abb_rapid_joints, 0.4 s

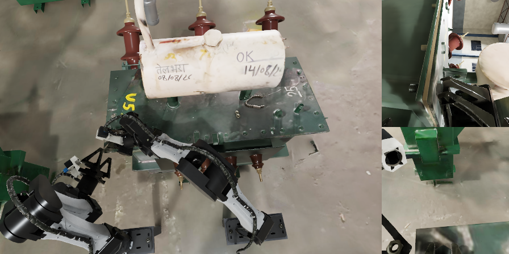R joints 47 134 91 9 -33 -18, 343 270 17, 7 88 -48, 99 -10 -4, 15. L joints 41 115 10 88 66 -76, 298 289 21, 90 -43 -12, 11 -3 99, 92. Camera 58 -22 803, 38 -2 -92, -10 -100 -1
T_ROB_R: MoveAbsJ [46.9,134.2,90.7,8.7,-33.2,-18.3], vmax, fine, tool0;
T_ROB_R: g_MoveTo 15.1;
T_ROB_L: MoveAbsJ [41.2,114.6,10.0,87.5,66.0,-75.6], vmax, fine, tool0;
T_ROB_L: g_MoveTo 91.8;

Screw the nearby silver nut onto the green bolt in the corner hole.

T_ROB_R: MoveAbsJ [46.1,134.2,90.3,11.4,-36.7,-17.1], vmax, fine, tool0;
T_ROB_R: g_MoveTo 0.0;
T_ROB_L: MoveAbsJ [38.1,114.0,11.9,86.8,63.1,-77.6], vmax, fine, tool0;
T_ROB_L: g_MoveTo 92.9;
